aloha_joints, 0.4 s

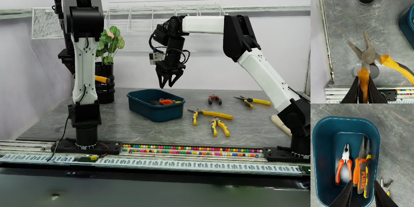R joints 48 138 138 -71 2 5, 367 94 114, 23 21 -95, 68 -73 0, 40. L joints 26 74 69 -72 6 26, 234 396 168, 24 1 -97, -1 -100 -1, 18. Camera -854 29 394, 96 8 -28, 9 -100 0
[0.459, 1.296, 1.204, -1.250, 0.105, 0.460, 0.19, 0.845, 2.416, 2.411, -1.239, 0.030, 0.087, 0.43]

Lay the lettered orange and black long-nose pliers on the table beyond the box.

[0.459, 1.296, 1.204, -1.250, 0.105, 0.460, 0.00, 0.854, 2.405, 2.257, -1.096, 0.050, 0.147, 0.44]
